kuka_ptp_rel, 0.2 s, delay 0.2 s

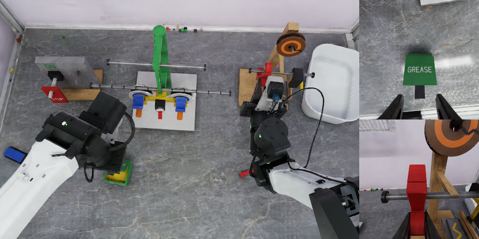R joints 20 111 43 65 26 2, 481 -203 157, 99 -9 -5, -9 -100 -1, 14. L joints -26 94 78 -72 0 -17, 271 178 135, 3 0 -100, -15 -99 0, 43. Camera 142 2 817, 33 1 -94, 3 -100 0

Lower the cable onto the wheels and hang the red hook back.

R: PTP_REL {A1 0.27, A2 1.26, A3 -0.91, A4 0.96, A5 0.53, A6 0.13}
R: GRIP(0.0)
L: PTP_REL {A1 0.10, A2 -0.17, A3 -1.85, A4 1.22, A5 0.13, A6 0.08}
L: GRIP(44.1)
